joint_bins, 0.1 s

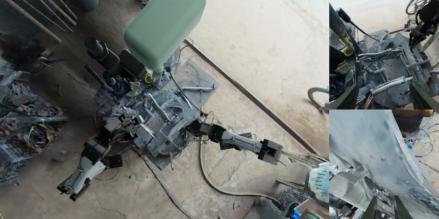R joints 60 79 40 -20 -11 106, 132 -128 876, 9 54 -84, -65 -60 -46, 27. L joints -45 82 99 -65 17 18, 220 137 1143, 25 -66 -71, -93 -36 0, 78. Camera 212 0 2073, 5 0 -100, -16 -99 -1

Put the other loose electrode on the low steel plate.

128 128 128 128 128 128 73 128 128 128 128 128 128 214
